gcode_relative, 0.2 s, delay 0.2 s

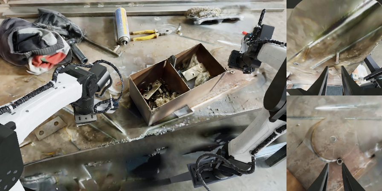R 381 -535 53, 41 -21 -89, -49 -87 -3, 31. L 280 126 53, 2 24 -97, -100 -3 -3, 31. Camera 3 -6 700, 43 -14 -89, -23 -97 4

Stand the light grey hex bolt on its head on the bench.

T1 G91 G1 X0.3 Y0.1 Z0.3 A0.0 B0.0 C0.0 S31.4
T2 G91 G1 X0.0 Y0.0 Z0.0 A0.1 B0.2 C-0.1 S30.9
